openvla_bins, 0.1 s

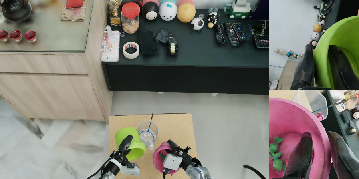R 136 226 957, -52 -41 75, 34 -90 -26, 19. L -11 197 905, 57 -69 45, 18 64 75, 18. Camera 1295, -2 -46 -89

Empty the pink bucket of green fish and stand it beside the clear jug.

125 131 127 130 127 123 0 127 126 129 124 129 125 0
